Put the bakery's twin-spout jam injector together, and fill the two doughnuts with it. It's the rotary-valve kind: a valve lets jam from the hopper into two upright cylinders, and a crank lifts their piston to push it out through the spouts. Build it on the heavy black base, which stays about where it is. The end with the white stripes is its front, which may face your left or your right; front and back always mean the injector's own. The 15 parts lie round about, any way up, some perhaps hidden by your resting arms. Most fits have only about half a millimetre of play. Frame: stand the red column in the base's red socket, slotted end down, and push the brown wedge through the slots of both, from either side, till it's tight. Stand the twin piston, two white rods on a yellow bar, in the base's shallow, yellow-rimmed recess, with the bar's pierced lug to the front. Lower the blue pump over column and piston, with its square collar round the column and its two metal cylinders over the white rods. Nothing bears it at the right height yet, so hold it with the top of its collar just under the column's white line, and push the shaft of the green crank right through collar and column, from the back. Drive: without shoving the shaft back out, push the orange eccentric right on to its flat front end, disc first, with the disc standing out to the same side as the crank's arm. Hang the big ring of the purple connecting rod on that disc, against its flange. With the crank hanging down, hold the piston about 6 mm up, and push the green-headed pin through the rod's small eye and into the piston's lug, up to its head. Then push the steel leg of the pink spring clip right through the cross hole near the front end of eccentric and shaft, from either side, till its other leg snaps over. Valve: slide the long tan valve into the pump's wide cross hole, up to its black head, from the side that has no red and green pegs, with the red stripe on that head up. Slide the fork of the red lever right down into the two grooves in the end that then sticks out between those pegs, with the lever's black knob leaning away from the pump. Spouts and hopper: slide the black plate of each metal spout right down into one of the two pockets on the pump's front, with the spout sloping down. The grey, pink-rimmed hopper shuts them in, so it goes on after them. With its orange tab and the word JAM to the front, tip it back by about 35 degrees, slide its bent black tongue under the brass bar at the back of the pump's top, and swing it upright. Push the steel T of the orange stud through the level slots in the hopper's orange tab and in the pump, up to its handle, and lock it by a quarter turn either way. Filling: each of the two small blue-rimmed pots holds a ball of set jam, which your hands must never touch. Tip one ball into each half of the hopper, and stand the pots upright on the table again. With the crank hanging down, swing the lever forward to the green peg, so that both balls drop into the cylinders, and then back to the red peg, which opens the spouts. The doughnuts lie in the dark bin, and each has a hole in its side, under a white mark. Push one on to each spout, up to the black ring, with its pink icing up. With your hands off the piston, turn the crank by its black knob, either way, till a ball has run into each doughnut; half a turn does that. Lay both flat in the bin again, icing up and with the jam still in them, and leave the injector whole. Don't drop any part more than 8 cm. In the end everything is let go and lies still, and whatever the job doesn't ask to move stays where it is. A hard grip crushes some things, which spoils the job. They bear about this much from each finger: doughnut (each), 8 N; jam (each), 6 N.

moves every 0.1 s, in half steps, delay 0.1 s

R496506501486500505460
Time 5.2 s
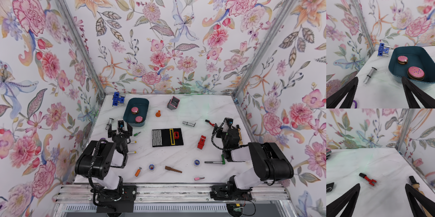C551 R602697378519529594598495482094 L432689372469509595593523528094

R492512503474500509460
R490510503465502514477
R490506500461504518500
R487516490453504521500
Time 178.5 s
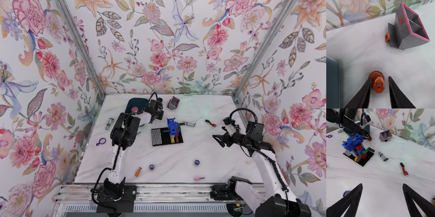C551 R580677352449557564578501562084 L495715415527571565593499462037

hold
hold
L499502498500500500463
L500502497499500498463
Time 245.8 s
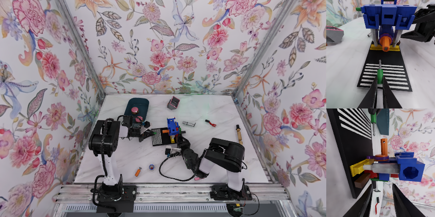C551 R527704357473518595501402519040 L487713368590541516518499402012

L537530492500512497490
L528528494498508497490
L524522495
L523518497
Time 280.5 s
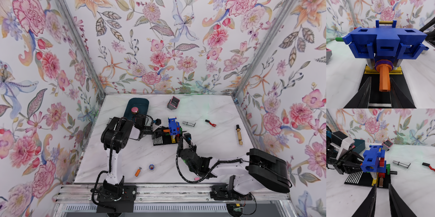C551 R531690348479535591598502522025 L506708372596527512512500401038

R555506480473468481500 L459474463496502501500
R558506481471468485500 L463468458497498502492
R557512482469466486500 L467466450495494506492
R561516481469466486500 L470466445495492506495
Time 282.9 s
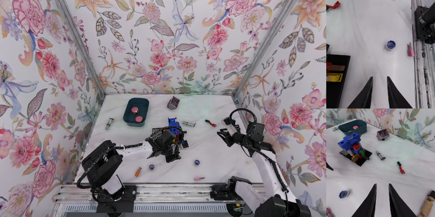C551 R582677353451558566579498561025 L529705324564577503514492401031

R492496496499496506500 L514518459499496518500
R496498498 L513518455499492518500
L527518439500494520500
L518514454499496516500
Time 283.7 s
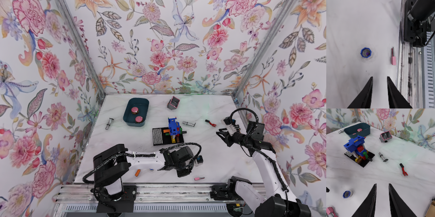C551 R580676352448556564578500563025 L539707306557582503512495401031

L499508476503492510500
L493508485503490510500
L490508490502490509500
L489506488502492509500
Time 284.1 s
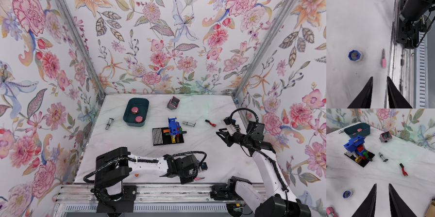C551 R580676352448556564578500563025 L541707301555583505514496401031

L490506490502494509500
L490506493503494508500
L491506492502496506500
L490506490502496506500
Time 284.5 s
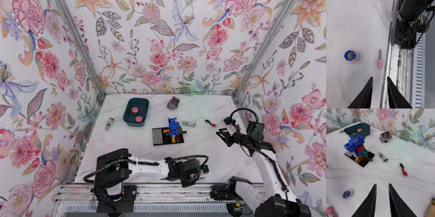C551 R580676352448556564578500563025 L542707298555583506515497401031

L489506496502496506500
L487506503502496506500
L488506507502496506500
L486506508502496506500
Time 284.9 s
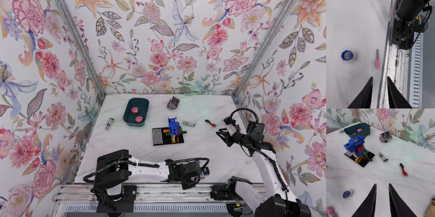C551 R580676352448556564578500563025 L542707297555583506515498401031

L486506508500496507500
L488506507500498507500
L489504506500498507500
L491502504
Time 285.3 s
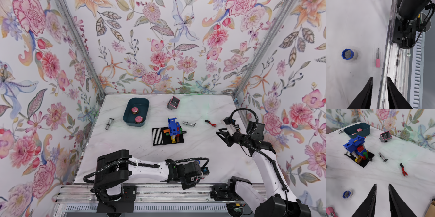C551 R580676352448557564578500563025 L542707297553584507516498401031

L494502505
L495502504
hold
hold
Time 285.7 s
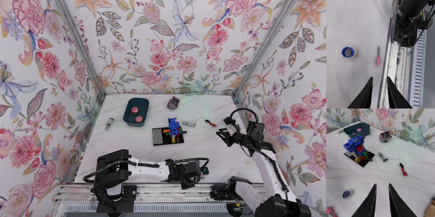C551 R581676352449557564578500562025 L541708297552585507516498401031

hold
hold
L512516506
L521530511502502499500
L524530512
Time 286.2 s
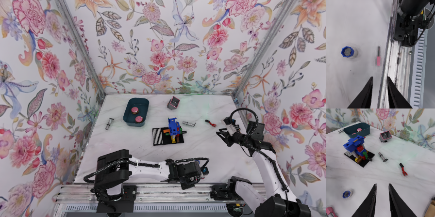C551 R581676352449557564578500562025 L541710297550586507517499401031

L527526509
L532514506501504492500
L535512506501506492500
L532512506501506492500
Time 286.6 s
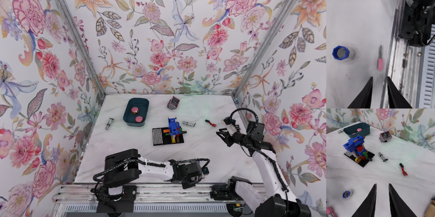C551 R581676352449557564578500562025 L543715299549587508517499401031

L525508503501506492500
L523506500501504492500
L523506500500504493500
L523510497500504493500
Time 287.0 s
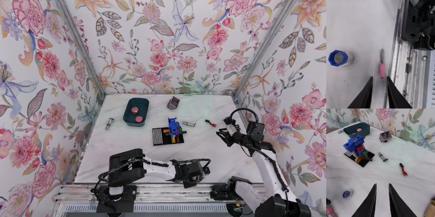C551 R581676352449557564578500562025 L545718300550586508517500401031

L523510497501504494500
L519504498501504494500
L516498498500504493500
L515496496500504493500
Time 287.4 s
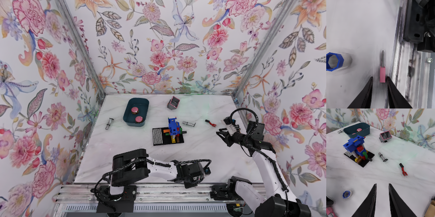C551 R581676352449557564578500562025 L546719300549587508517500401031

L512496496501504494500
L510496497499504496500
L509498496499504496500
L509498496499504496500
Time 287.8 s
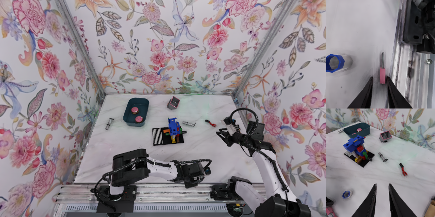C551 R581676352449557565578500562025 L547719300551586508516499401031

L508498497
L503500498
hold
hold
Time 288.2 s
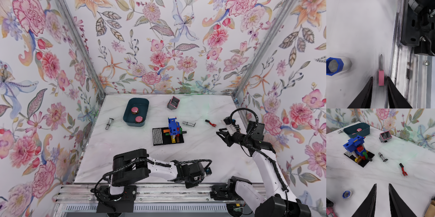C551 R581676352449557565578500562025 L548719300552585507515499401031

hold
hold
L496502501501500502469
L496502501501500502469
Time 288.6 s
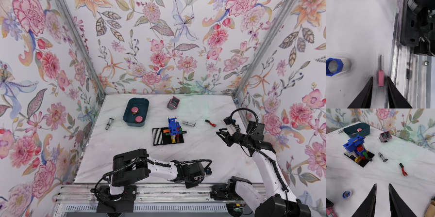C551 R581676352449557565578500562025 L548719300552585507515499401012

L496490501501500502488
L494476502501500502492
L488458501501498502492
L484438499501498502492
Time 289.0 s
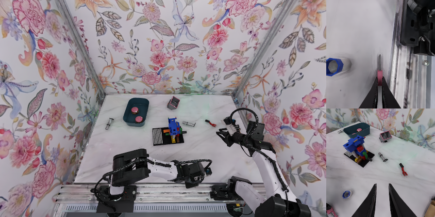C551 R581676352449557565578500562025 L548719300551586507515499401009

L484440499
L491450502
L493470500
L491484502
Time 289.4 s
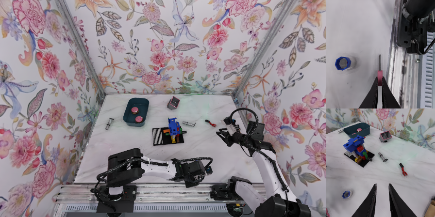C551 R581676352449557565578500562025 L547713300552585507515499401009

L493482500
L496482501
L498480501
L501482502
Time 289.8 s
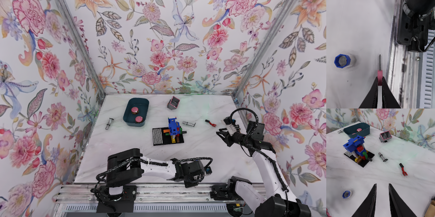C551 R581676352449557565578500562025 L546713299551586507515499401009

L502488503
L501496502
hold
hold
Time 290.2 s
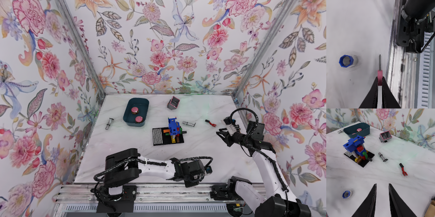C551 R581676352449557565578500562025 L546711300551585507515500401009

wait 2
R493506513508492494500 L475486497498486501492
R484512525519482488500 L449472496498472504492
R482516526517482487500 L445472497498472504492
R478524527521478484500 L427478493499466508492
R476528528524474482500 L412492494498460514492
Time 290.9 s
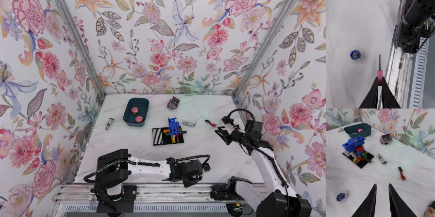C551 R578676356447554565574492567025 L542702300553584514526499404009

R480528523522478483500 L416506496498464517492
R475528524527476482500 L410502501498460517492
R471526525531472481500 L404500506499454516492
R475524519525476483500 L415508504499462516492
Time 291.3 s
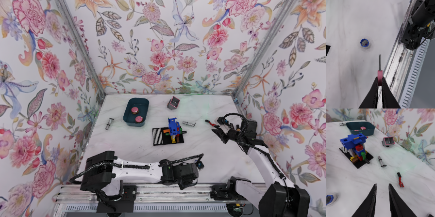C551 R575680360444551565565478573025 L531698299547585522543499410009

R472526519528474484500 L410506508501458514492
R466526518534472482500 L408506515504452515492
R456532518537466479500 L407510523504446515492
R452532516539464478500 L413508531507442515492
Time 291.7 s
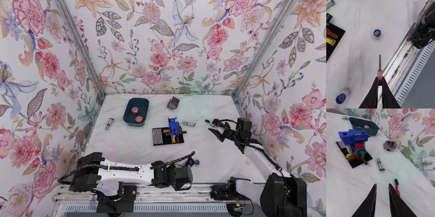C551 R571684364440548564553463576025 L521695299541586531560500420009

R453526514543464480500 L431516548505440514492
R452522509545464480500 L444518555505440514492
R450524503545464480500 L465520569504440509492
R447522500547464479500 L479522581503440508492
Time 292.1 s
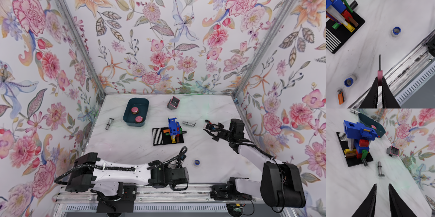C551 R565689367435543563536445575025 L514695305528587541580502440009

R448520494548466481500 L485530589504442505492
R450520490548466481500 L488532593504444505492
R464512489536474488500 L490526566505460504492
R466510488536476488500 L493526566504462499492
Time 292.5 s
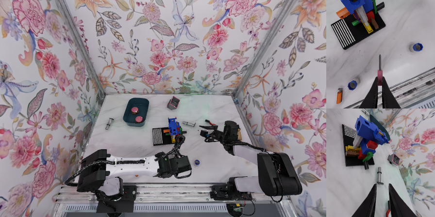C551 R558692367429537560520428567025 L513698319515587547594503465009

R462512484536476488500 L489526571505462496492
R464518479529478488500 L491526564503466498492
R465520474529476488500 L486528574506464498492
R466516475534476489500 L485528577506462495492
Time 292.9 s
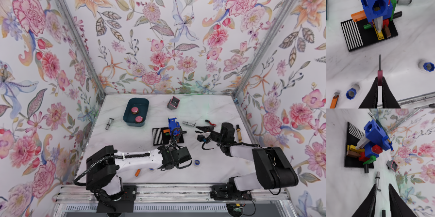C551 R553693366426532559510418557025 L512700328509586550598500481009

R468516474530478490500 L487526568506468498492
R467518470532478489500 L479528574506466498492
R467512470533478490500 L478526570508468497492
R469514469530480490500 L477526565508468497492
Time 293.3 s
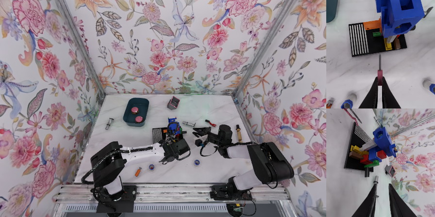C551 R549695364422527556501410544025 L510702338504585552600496498009

R470514467530480490500 L479522561504476499492
R475510467528482491500 L487518553504486502492
R479510469527482492500 L491516544502492503492
R480512470522484493500 L492516536501496504492
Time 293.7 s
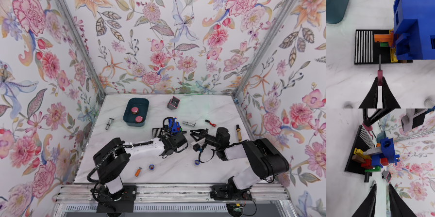C551 R545696361418523553494405532025 L508703347501584555599493510009

R485512474516488495500 L494520525500500507492
R485512474514488495500 L494520515500500507492
R487512473514488495500 L496520508499502508492
R484514469515488493500 L495520504499502508492
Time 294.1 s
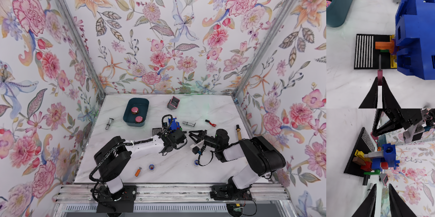C551 R543696359416520551491403523025 L507703350501583556599492511009

R485516467515488493500 L495522504499502508492
R486516468514488495500 L494522502499502508492
R492512476509492496500 L494522502499502508492
R495512481505494496500 L494520502498502507492
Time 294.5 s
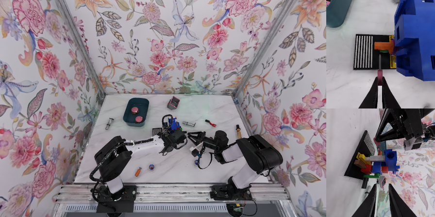C551 R541696357415518549488402516025 L508704350500583555599493510009

R497512482 L493512500499500506492
R497514482 L493506500
R498514481 L494504499
R498516481 L494504499
